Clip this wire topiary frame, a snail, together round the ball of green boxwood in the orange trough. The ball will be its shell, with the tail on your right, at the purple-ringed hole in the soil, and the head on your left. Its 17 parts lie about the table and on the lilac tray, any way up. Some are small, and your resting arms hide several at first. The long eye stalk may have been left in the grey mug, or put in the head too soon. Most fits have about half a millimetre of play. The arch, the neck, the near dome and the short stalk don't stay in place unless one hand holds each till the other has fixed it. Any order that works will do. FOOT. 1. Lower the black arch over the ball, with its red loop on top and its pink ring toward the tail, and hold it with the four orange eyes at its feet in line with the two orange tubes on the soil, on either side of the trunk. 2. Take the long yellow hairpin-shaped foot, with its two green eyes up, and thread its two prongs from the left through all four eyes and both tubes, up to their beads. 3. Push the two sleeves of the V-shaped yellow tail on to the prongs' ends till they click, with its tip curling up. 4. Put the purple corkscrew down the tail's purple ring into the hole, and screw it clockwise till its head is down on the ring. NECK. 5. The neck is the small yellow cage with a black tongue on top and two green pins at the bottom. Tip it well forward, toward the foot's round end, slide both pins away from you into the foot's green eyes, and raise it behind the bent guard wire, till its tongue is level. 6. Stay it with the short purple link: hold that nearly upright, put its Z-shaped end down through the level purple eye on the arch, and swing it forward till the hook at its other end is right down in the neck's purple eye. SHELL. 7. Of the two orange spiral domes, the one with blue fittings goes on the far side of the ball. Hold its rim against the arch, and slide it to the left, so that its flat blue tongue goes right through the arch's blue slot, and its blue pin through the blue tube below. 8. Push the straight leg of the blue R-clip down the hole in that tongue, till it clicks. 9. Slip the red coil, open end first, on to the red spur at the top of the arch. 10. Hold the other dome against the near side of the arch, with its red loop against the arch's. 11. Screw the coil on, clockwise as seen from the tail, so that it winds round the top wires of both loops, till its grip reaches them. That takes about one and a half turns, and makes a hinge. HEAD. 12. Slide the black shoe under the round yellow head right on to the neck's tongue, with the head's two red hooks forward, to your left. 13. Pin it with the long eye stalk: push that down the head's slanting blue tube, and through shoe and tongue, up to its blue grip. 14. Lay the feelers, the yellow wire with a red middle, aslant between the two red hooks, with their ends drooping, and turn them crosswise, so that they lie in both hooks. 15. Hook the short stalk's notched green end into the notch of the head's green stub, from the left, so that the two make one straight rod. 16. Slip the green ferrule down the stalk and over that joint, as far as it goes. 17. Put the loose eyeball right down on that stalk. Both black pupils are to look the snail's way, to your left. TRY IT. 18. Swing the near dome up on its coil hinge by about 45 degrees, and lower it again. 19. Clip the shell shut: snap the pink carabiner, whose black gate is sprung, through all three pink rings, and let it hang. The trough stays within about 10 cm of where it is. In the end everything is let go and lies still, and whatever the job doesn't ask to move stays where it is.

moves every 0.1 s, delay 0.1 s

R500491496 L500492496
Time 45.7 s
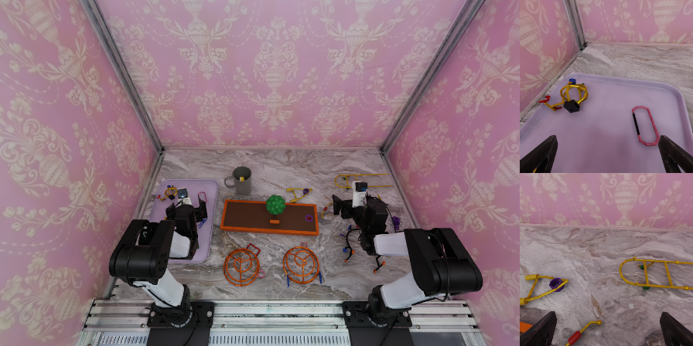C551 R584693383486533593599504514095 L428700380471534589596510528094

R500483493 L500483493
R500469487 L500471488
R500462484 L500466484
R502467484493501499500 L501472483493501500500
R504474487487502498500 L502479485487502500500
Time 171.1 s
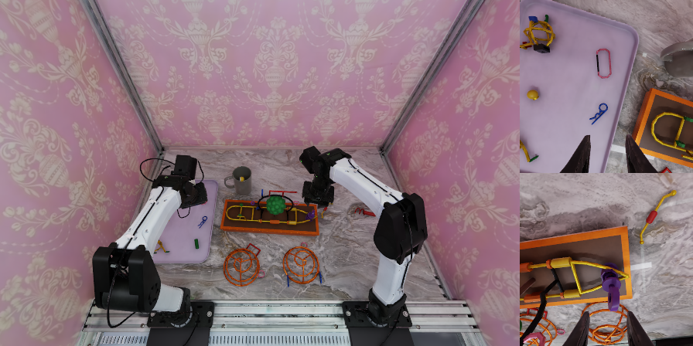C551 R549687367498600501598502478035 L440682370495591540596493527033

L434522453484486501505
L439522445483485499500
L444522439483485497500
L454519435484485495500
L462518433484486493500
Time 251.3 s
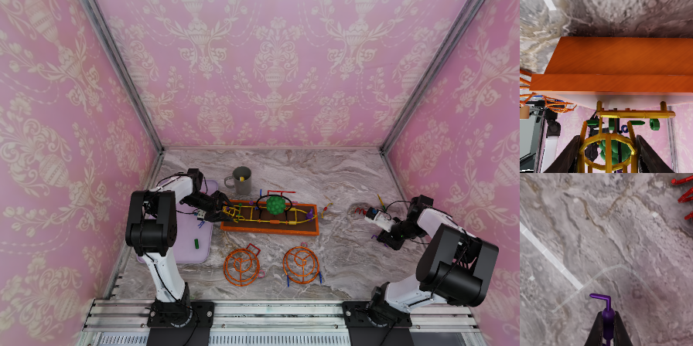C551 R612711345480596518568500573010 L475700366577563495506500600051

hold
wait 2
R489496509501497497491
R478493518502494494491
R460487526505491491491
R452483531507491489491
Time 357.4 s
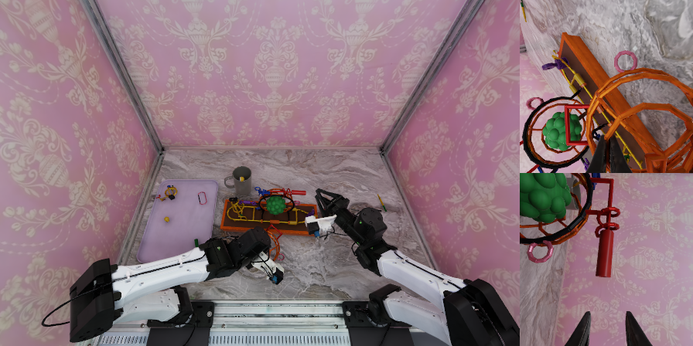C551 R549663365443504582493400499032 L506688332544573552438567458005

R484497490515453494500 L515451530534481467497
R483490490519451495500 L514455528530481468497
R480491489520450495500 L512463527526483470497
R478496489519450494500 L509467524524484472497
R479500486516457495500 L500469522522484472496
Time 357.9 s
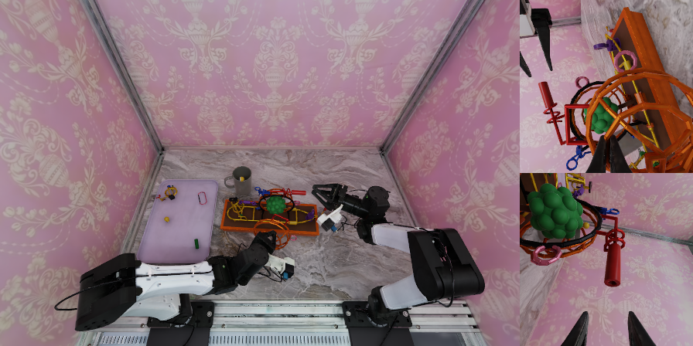C551 R546665370412500547492402484036 L512682339551537578465591479005

R484502484512464495500 L492468520520484471496
R491506482506476497500 L488469523518485472496
R496507485502485498500 L488470526516486474496
R499511488498492498500 L490471529512489479497
R500510492496495499500 L491473530510491483497
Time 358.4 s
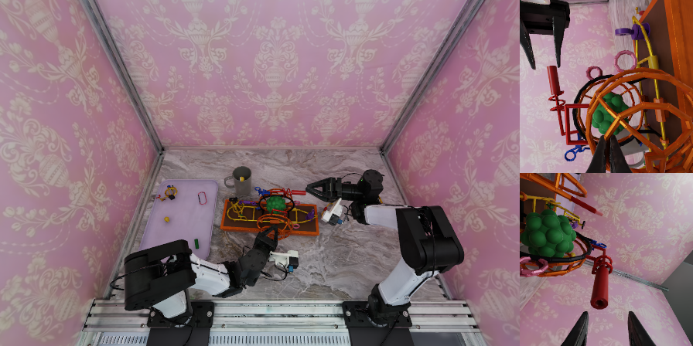C551 R541662369400499510498407463036 L514684346545513588485599493005

R500509495496497499500 L493475530508494486496
R500508496496498499500 L495478534507494488496
R500508497496499499500 L495479527506495490496
R500507498496499499500 L495480518506495492496
R500505498 L493484512505495494496
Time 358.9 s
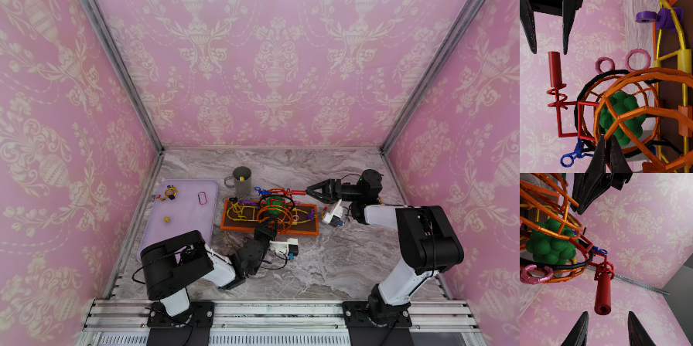C551 R541664368400499507498406465036 L514682354544507589494600495005

R500503499 L493485510505495495496
L493486509505495495496
L493486509504495495496
L495488506504496495496
L497489503503497496496
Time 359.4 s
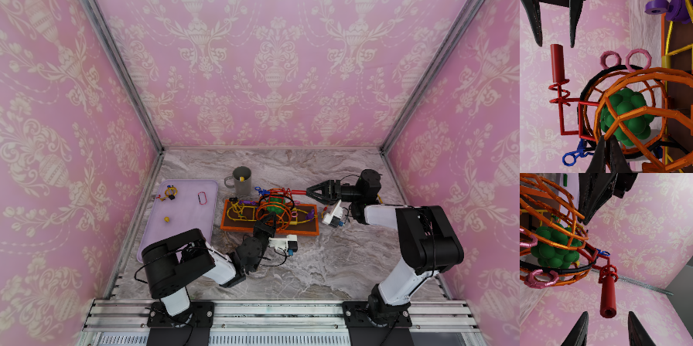C551 R541665368400500506498406467036 L513681356543505590495600497005

L498492501502498497496
L499495500
L500497499
hold
hold
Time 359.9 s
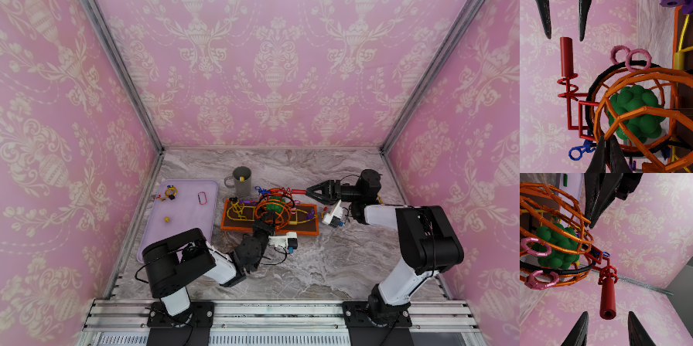C551 R541665368400500506498406467036 L512678357540501592499600499005

hold
L501496497501500499496
L502493494503499498496
L501490495505499498496
L500488498506499498496
L499493501504499499496
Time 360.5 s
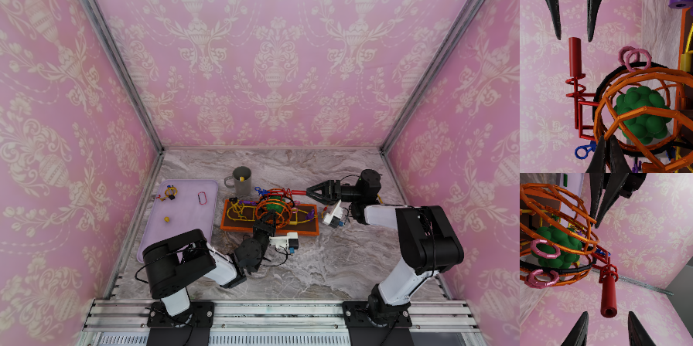C551 R541665368400500506498406467036 L512676356539497592501600503005

L500498501
hold
L501503499
L501504499
L501504499
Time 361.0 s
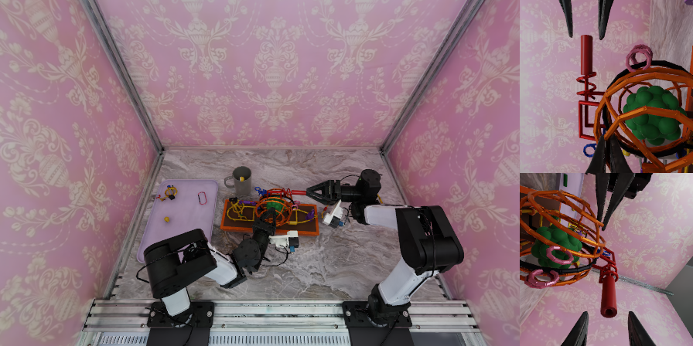C551 R541665368400500506498406467036 L512674356538494592502600506005

L501503500
L501502500
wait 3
L502502501
L505503502
L507502502
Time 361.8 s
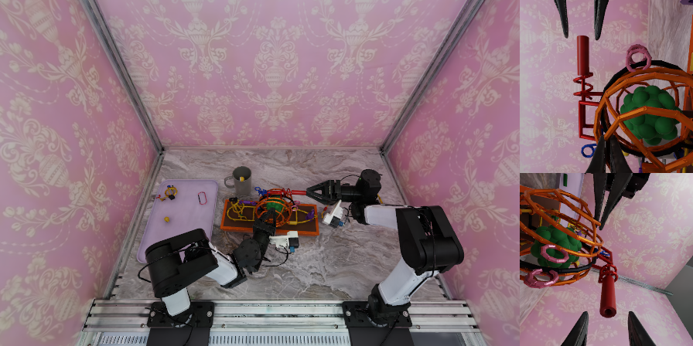C551 R541665368400500506498406467036 L512675356538495592501600505005

L508500501
L506498500
L504498499
L502499499
hold
